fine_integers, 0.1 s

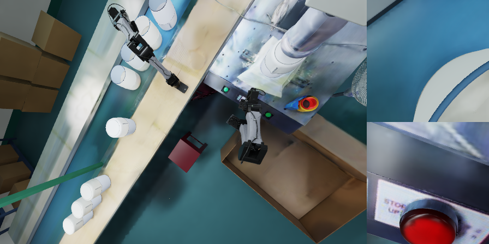R 153 -235 -2, 23 9 -97, 34 -94 0, 0. L 155 787 150, 23 43 -87, 80 -59 -8, 45. Camera -49 -142 968, -18 22 -96, 55 -79 -28
15267,-23539,-249,-30277,-5277,-3842,0,15467,78715,15003,-24971,-12344,-5902,4517

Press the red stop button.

15267,-23539,-249,-30277,-5277,-3842,0,14243,76524,18533,-24948,-12318,-5793,8622
